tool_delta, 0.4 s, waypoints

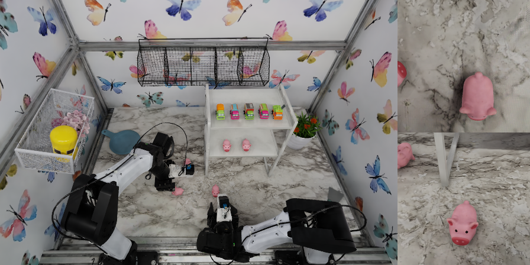R 83 807 308, -9 36 93, 100 0 9, 55. L -100 789 392, 29 96 5, 5 4 -100, 55. Camera 872, 0 77 63, 100 -1 0

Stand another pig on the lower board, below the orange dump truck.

R480483552492501508501 L497504555498499499501
